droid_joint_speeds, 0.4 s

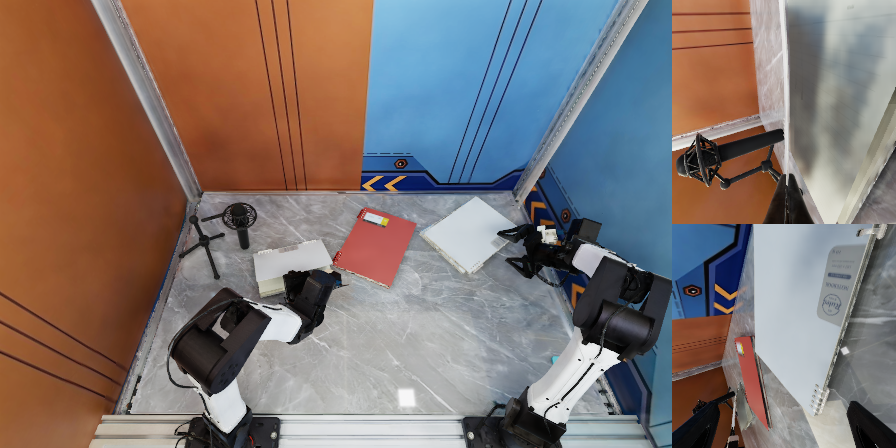R joints -29 114 75 -23 -49 30, 449 -407 98, 63 52 -58, -40 -42 -81, 94. L joints -35 100 36 25 -50 62, 375 200 74, 85 35 -40, -40 -8 -91, 2. Camera -111 77 890, 63 0 -77, 0 -100 0

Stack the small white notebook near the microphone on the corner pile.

[0.07, -0.10, 0.00, -0.44, -0.12, -0.39, 0.00, -0.11, -0.56, -0.54, 0.11, 0.21, 0.21, 1.00]
